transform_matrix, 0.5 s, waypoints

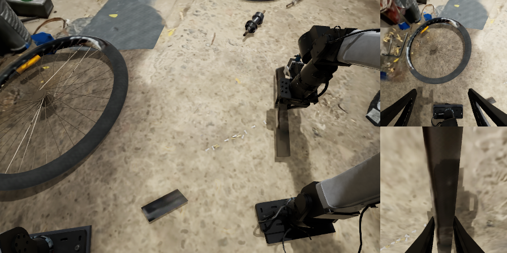R 302 -369 35, 1 -1 -100, -30 -95 1, 34. L 270 354 311, 47 -1 -88, 1 -100 2, 95. Camera 45 -5 546, 39 -11 -91, -14 -99 6
right matrix: 0.955 -0.297 0.007 0.302 -0.297 -0.955 -0.014 -0.369 0.011 0.011 -1.000 0.035; gripper: 0.034
left matrix: 0.882 0.010 0.470 0.270 0.016 -1.000 -0.009 0.354 0.470 0.016 -0.882 0.311; gripper: 0.095

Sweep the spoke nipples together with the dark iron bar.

right matrix: 0.984 -0.179 -0.009 0.300 -0.179 -0.984 0.000 -0.364 -0.009 0.002 -1.000 0.018; gripper: 0.000
left matrix: 0.882 0.010 0.470 0.270 0.016 -1.000 -0.010 0.354 0.470 0.016 -0.882 0.311
